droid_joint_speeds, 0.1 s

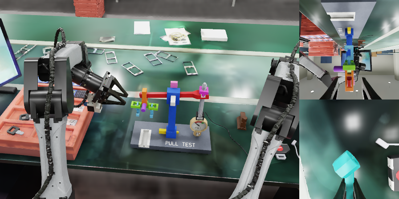R joints -24 138 123 -62 12 71, 464 -442 68, 11 -28 -95, -99 8 -14, 12. L joints 8 122 104 -87 58 -73, 387 109 178, -2 -86 -51, 100 -2 0, 38. Camera -262 -45 730, 76 8 -64, 10 -99 0

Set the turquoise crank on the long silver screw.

[0.05, -0.59, -0.51, 0.14, -0.55, 0.24, 1.00, 0.00, 0.00, 0.00, 0.00, 0.00, 0.00, 0.58]
